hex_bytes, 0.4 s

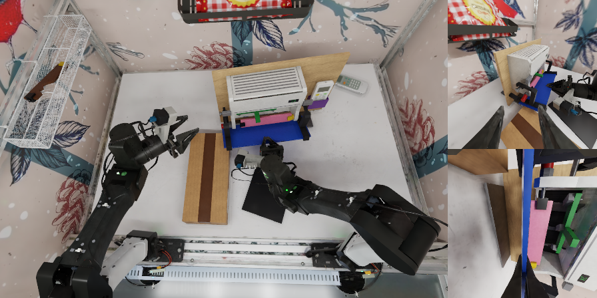R 84 736 344, -10 30 95, -3 -95 30, 4. L -145 600 334, 77 17 61, 62 0 -78, 51. Camera 853, -7 92 39, 100 8 0

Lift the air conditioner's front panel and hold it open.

81C8AD78082E7EA806FFF800800800800800800722
